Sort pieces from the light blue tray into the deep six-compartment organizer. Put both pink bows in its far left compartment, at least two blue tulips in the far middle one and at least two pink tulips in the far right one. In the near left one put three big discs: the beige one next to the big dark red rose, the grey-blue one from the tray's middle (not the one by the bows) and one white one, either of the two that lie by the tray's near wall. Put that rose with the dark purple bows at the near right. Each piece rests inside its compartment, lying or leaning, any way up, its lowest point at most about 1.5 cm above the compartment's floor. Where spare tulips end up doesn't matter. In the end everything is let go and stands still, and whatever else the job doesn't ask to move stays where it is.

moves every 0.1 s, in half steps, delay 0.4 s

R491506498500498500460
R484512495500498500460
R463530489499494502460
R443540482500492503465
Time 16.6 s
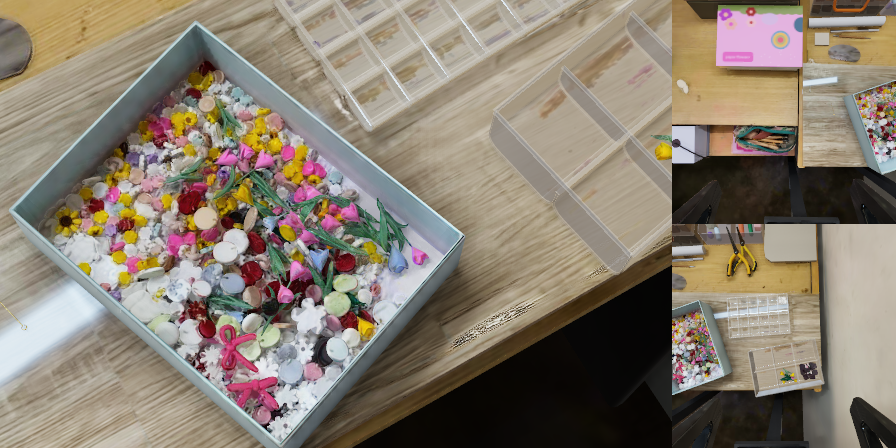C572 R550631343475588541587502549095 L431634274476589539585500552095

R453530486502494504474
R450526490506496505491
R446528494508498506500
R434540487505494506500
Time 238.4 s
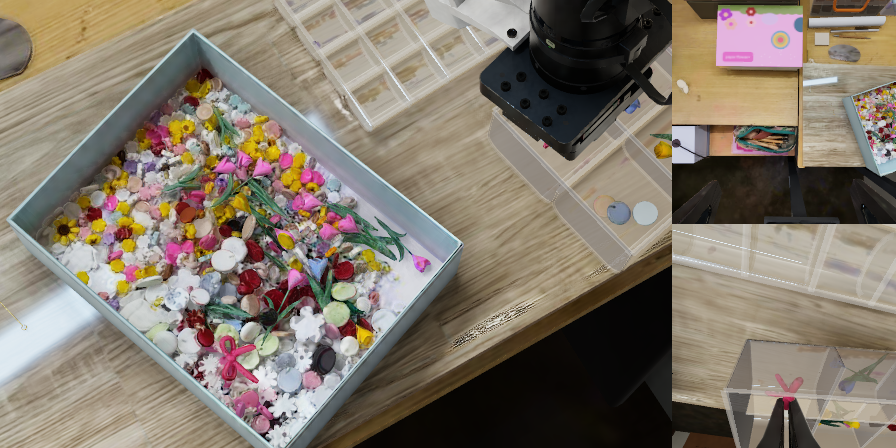C572 R537701333508599488569503572005 L431634274476589539586500552095

R507512500498502493500
R507512500498502493500
R508512499498502493500
R507510500499502494500
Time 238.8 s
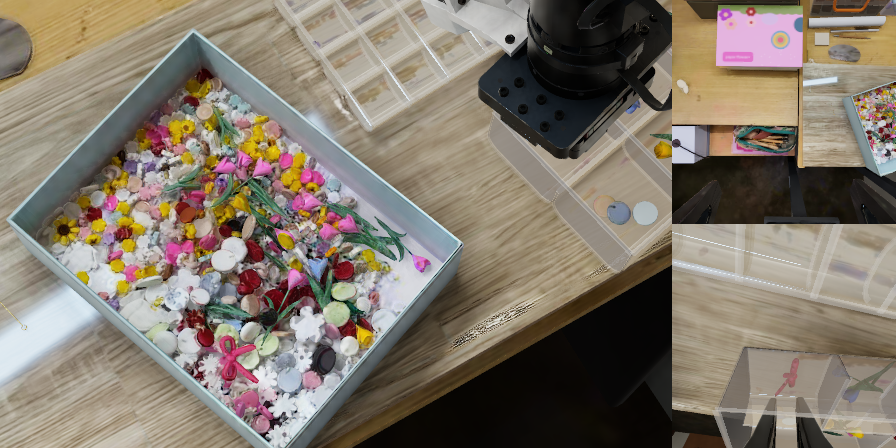C572 R537703333508599488569503572014 L431634274476589539586500552095

R507508500499502494500
R507508500499502494500
R507508500499502494500
R507508500499502494500
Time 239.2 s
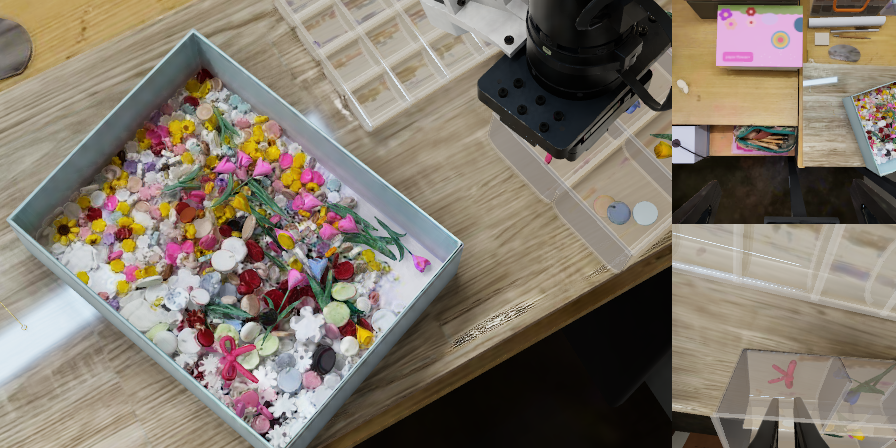C572 R537703333508599488569503572013 L431634274476589539586500552095

R507510500499502494500
R507508500
R506508499
R503504500
R503504500
R503504500
R503504500
R503504500
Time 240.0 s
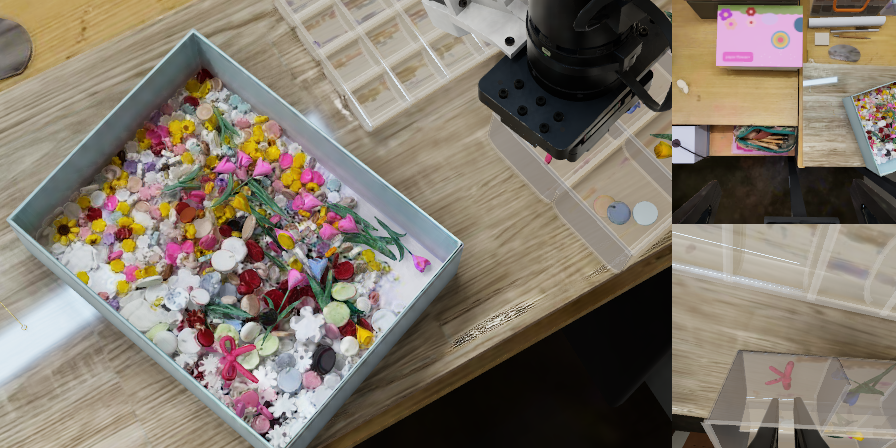C572 R538704334510599488570502572013 L431634274476589539586500552095

R503504500
hold
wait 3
R500490500
R500480500
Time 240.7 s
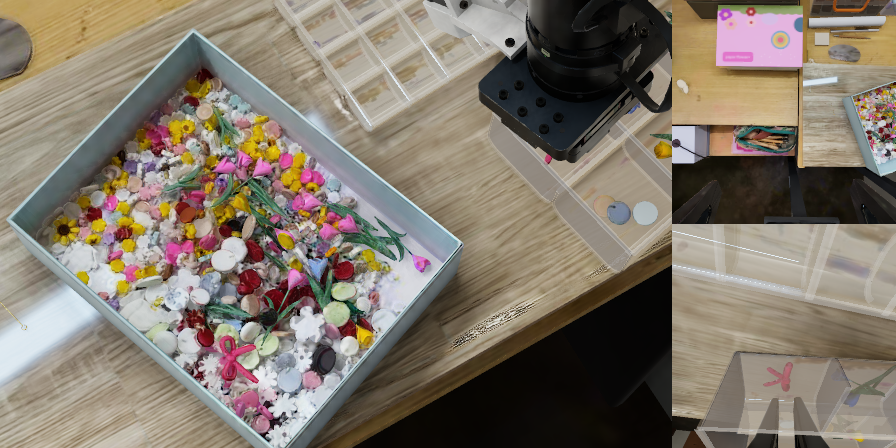C572 R538704333511599487570502571013 L431634274476589539586500552095

R500450500
R500420500
R477396487500498500500
R460386467499496502500
R444414445494496501500
R435446427490494500500
R434472425488498499500
R453480446490500500500
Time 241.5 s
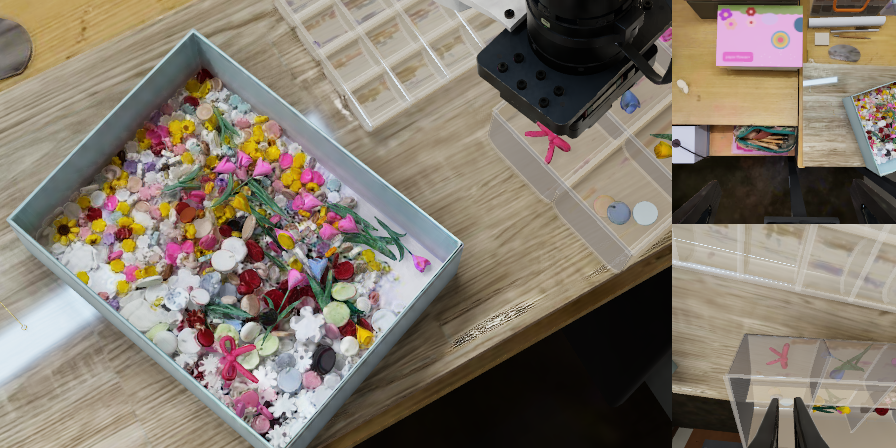C572 R537696335511599488570501571013 L431634274476589539586500552095

R449486451492502501500
R443490449492502501500
R429490441490500503500
R442490451490500503500
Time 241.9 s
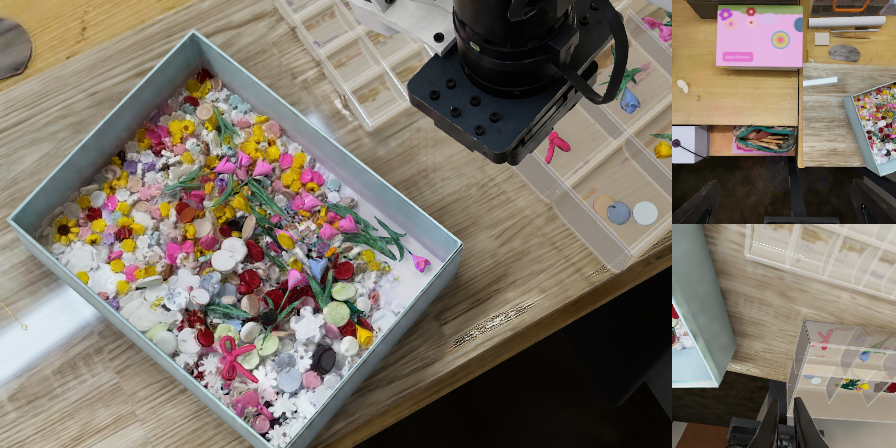C572 R527688326512598487566501575013 L431634274476589539586500552095

R444488452490500503500
R440488450490500503500
R428488443490498503500
R444490448490498503500
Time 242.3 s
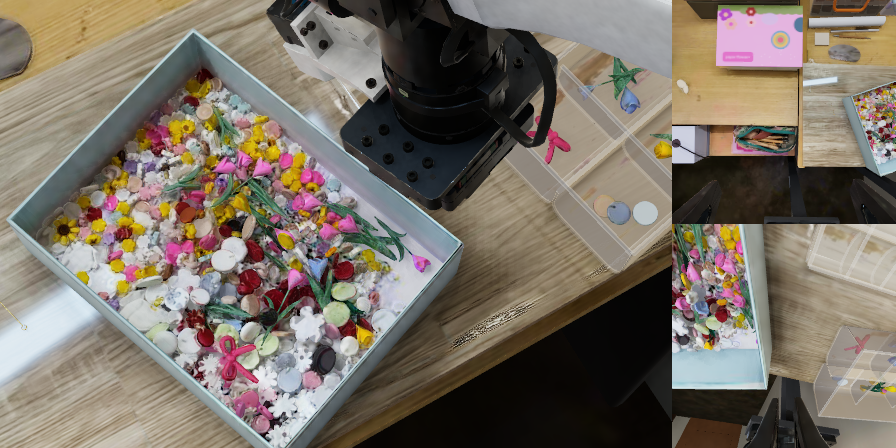C572 R518688319513598485565503576013 L431634274476589539586500552095

R446490449489500502500
R444488448490500500500
R429488441490498500500
R447490447490498500500
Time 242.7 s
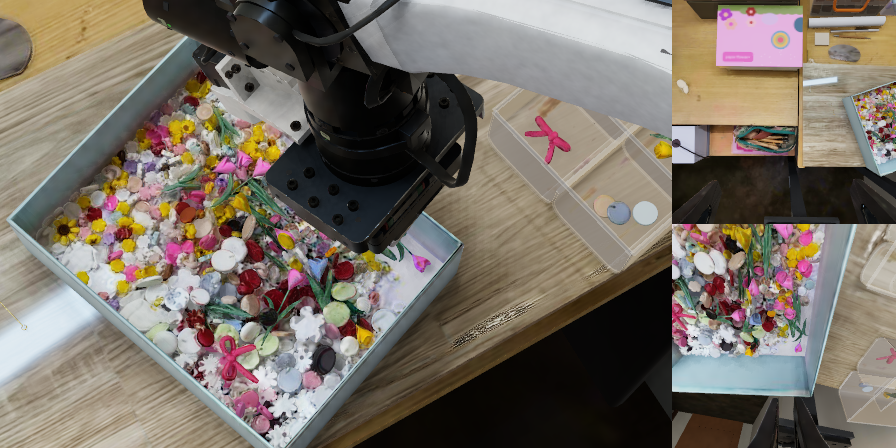C572 R508688313513598484563505578013 L431634274476589539586500552095

R451498445488498499500
R454506448488500499500
R444512448490500500500
R456508452490498500500
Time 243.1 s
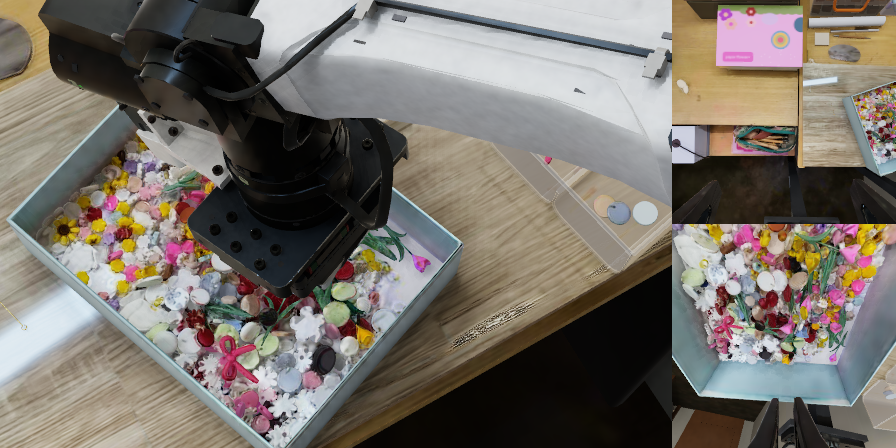C572 R499688307513597482561507579013 L431634274476589539586500552095

R469516464492500501500
R483520479493502502500
R488526486495502504500
R490530487
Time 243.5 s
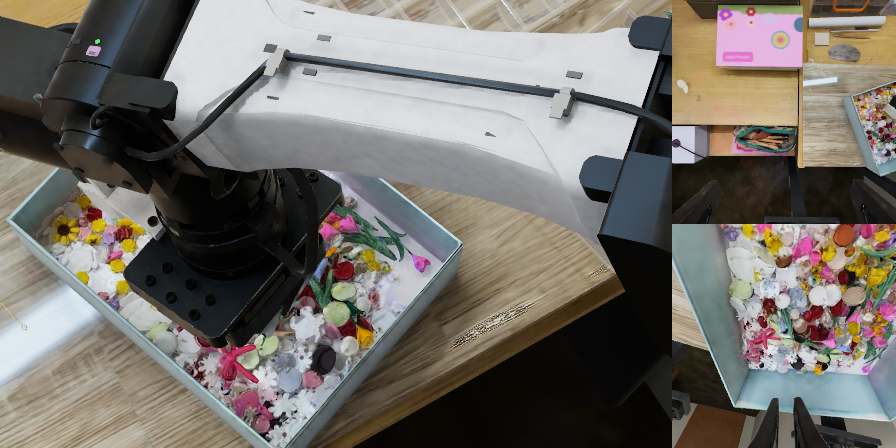C572 R492691301515597479561508579013 L431634274476589539586500552095

R493530487
R491526486
R493516487
R493514487
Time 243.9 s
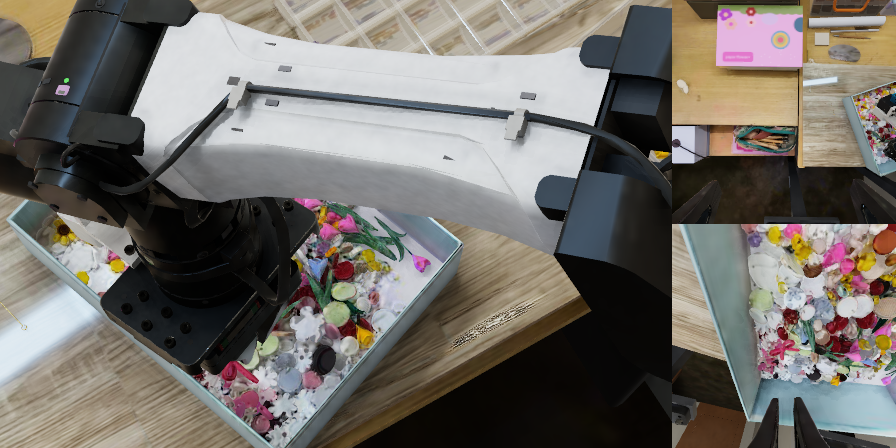C572 R489694299514596478561509579013 L431634274476589539586500552095

R495516486
R497520485
R498520486
R495512486
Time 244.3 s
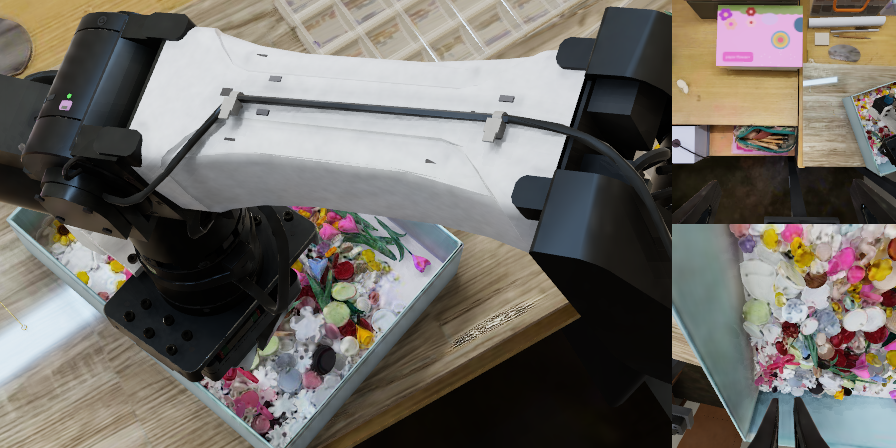C572 R489697299514596478561509579013 L431634274476589539586500552095

R495506486
R497504485
R498504486
R498502486
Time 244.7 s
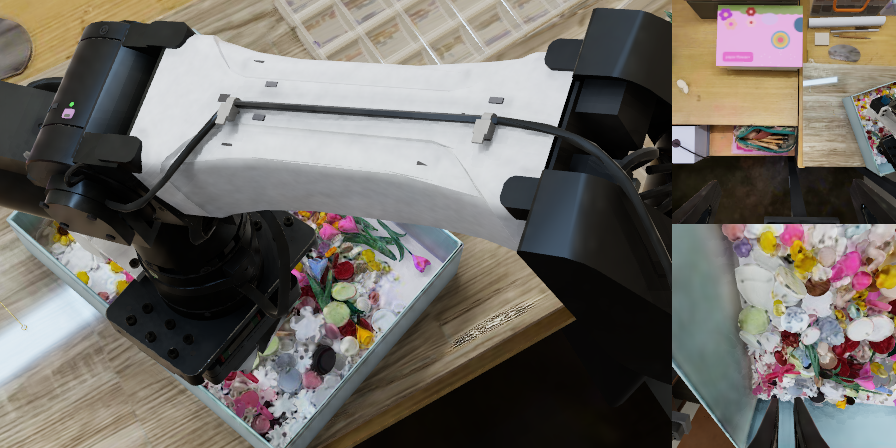C572 R489700299514597478561509578013 L431634274476589539586500552095

R498502486
R498502486
R498502486
R498502486
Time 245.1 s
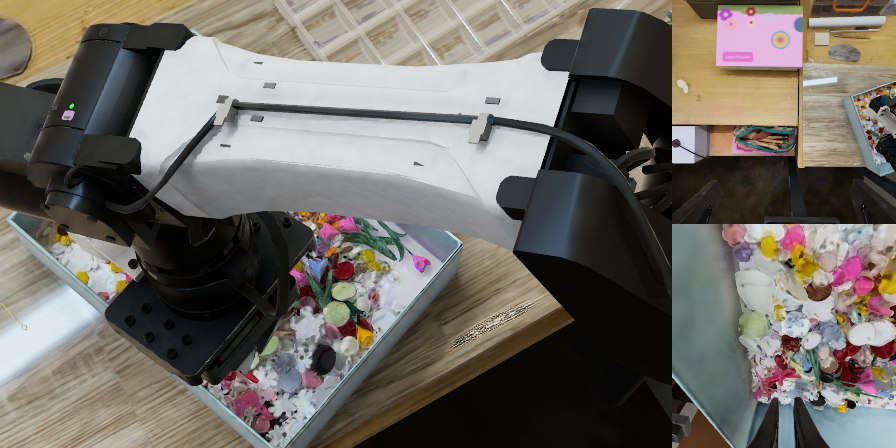C572 R489700299513597478561509578013 L431634274476589539586500552095

R498502486
R498502486
R498502489
R500502493
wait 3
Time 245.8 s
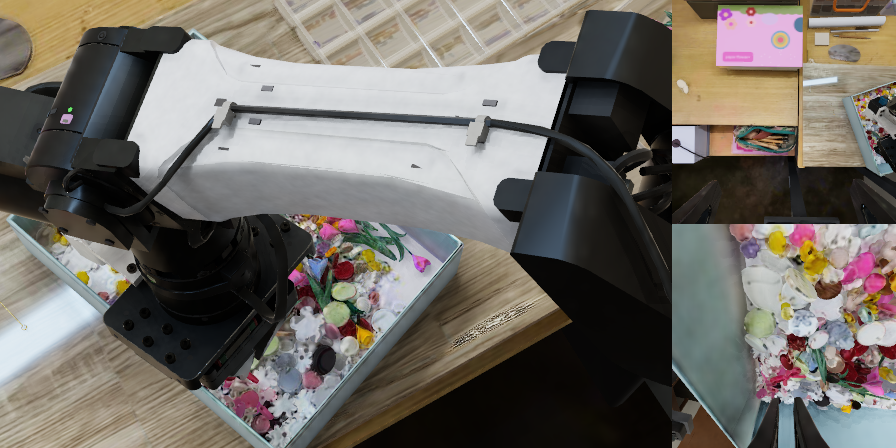C572 R488700298513596477561511578013 L431634274476589539586500552095

hold
R501504498500498497500
R502510497
R502514497499498494500
R504514498
R504514498499500494500
R503512500
R503510500
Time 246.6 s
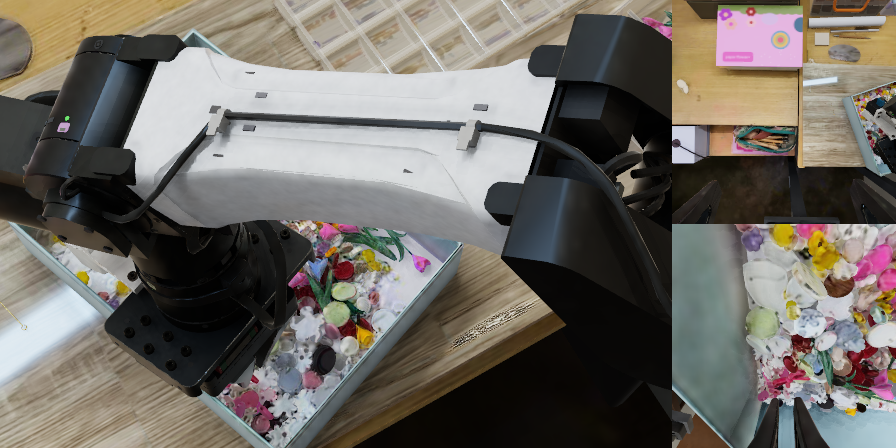C572 R489701297514596476561511578013 L431634274476589539586500552095

R503508500501500496500
R503506500
R502504501
R502504501
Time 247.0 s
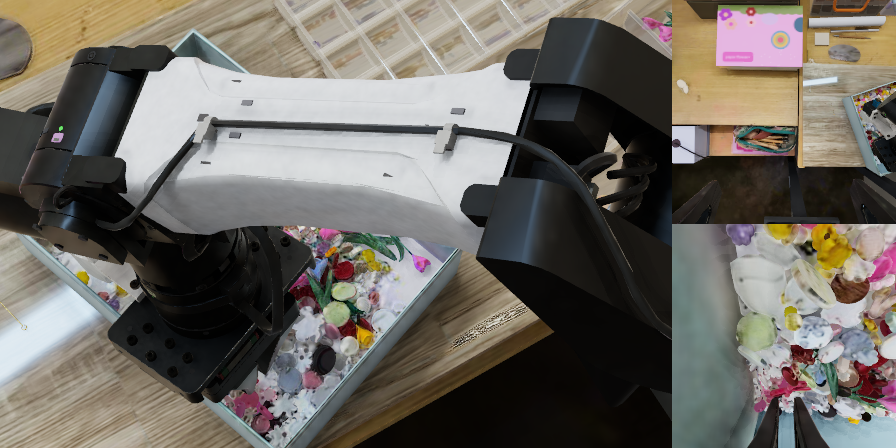C572 R489704296517595475561510579013 L431634274476589539586500552095

R502504501
R502504501
R502504501
R502504501
R502504501
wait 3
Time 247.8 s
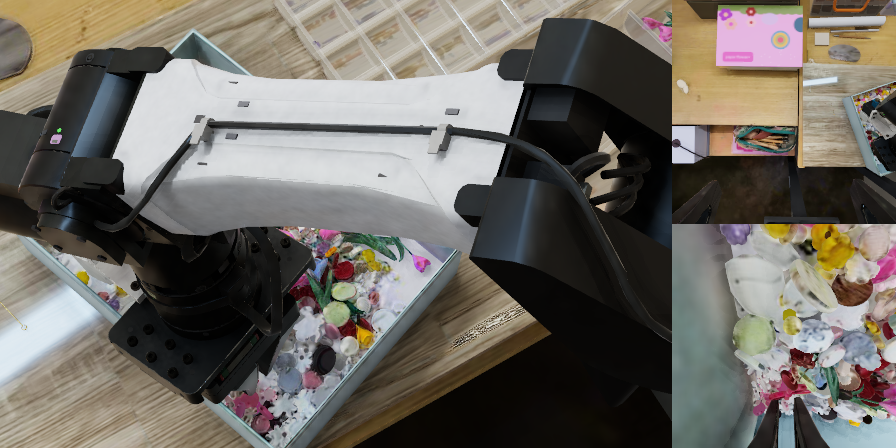C572 R489704296517595475561510578013 L431634274476589539586500552095

R501502498500500500493
R500502500500500500493
hold
hold
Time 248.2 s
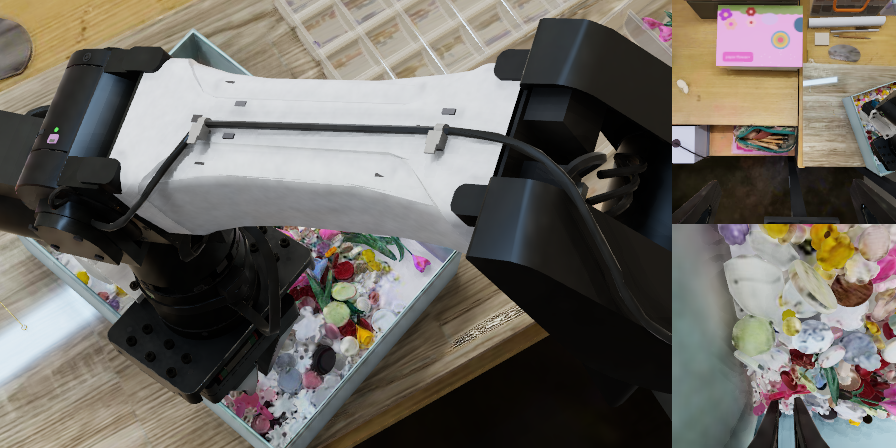C572 R489704296518595474561510578013 L431634274476589539586500552095

hold
hold
R497488500501500506500
R497478500501500508500
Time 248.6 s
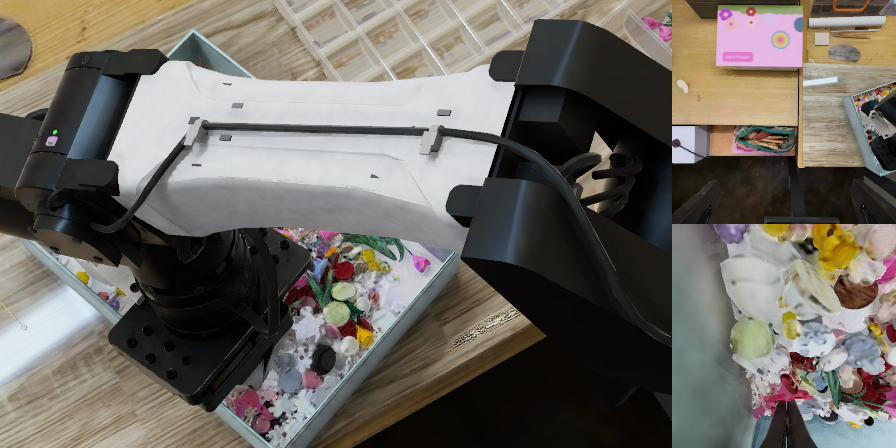C572 R489705296518595474561509578003 L431634274476589539586500552095

R494468501502500511500
R493460500503498515500
R494458501503498515500
R494456501505500514500
R490458503505500514500
R490464503503500512500
R492466504503500512500
R492466504503500512500
R492466504503500512500
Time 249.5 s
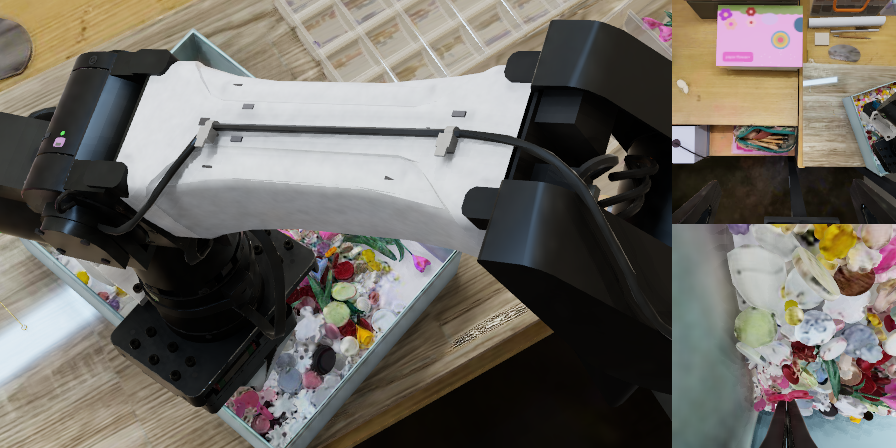C572 R490703296517595475561510579003 L431634274476589539586500552095

R492466504503500512500
R492466504502500511500
R492468504503500510500
R495476504502500507500
R495478504502500507500
R495478504502500507500
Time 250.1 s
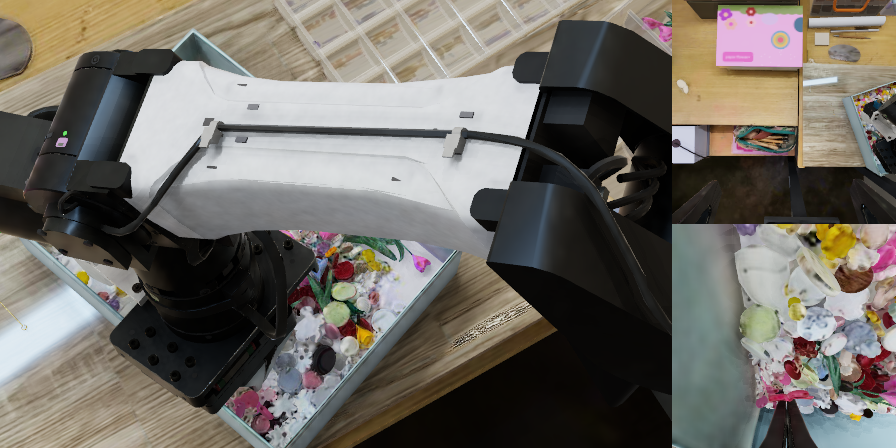C572 R489702296516596475561510579003 L431634274476589539586500552095

R495478504502500507500
R495478504502500507500
R495478504502500507500
R495478504502500507500
R496484502
R499492502
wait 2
